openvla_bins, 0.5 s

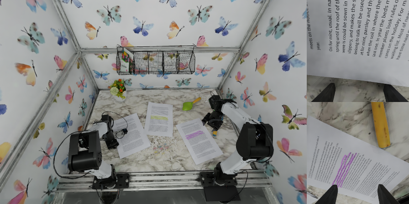R 370 167 858, 0 64 77, 71 54 -45, 60. L -275 281 879, 0 62 78, 51 67 -53, 70. Camera 873, 0 -63 -77

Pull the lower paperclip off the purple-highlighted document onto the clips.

128 128 128 128 128 128 162 142 122 133 127 128 128 188
